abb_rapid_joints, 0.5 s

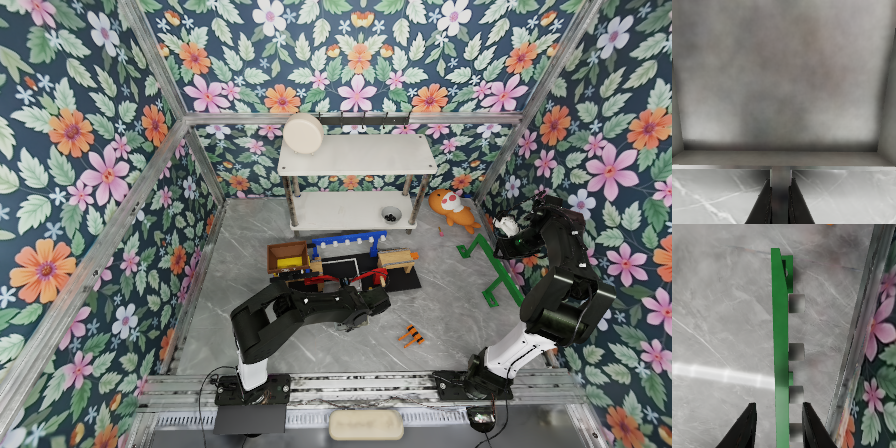R joints -28 99 89 -69 -10 -35, 335 -450 176, 24 5 -97, 15 -99 -2, 32. L joints -62 104 60 -40 -15 -70, 195 36 27, 29 4 -96, 15 -99 0, 12. Camera -125 84 908, 63 -1 -78, -2 -100 0
T_ROB_R: MoveAbsJ [-27.5,98.6,89.4,-68.8,-10.4,-35.1], vmax, fine, tool0;
T_ROB_R: g_MoveTo 32.0;
T_ROB_L: MoveAbsJ [-62.0,104.1,60.2,-39.9,-15.4,-70.3], vmax, fine, tool0;
T_ROB_L: g_MoveTo 11.9;

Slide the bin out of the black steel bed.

T_ROB_R: g_MoveTo 32.4;
T_ROB_L: MoveAbsJ [-70.1,101.4,57.8,-43.3,-14.6,-79.3], vmax, fine, tool0;
T_ROB_L: g_MoveTo 0.0;
